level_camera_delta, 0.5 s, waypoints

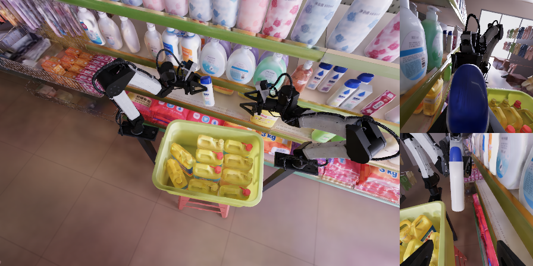R 208 716 548, -91 17 37, 40 16 90, 75. L 28 685 604, 95 -9 -29, -30 -19 -93, 37. Camera 1077, 0 89 46, 100 0 0

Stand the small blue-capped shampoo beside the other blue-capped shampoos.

R429501517501497502499 L500500500500500500463
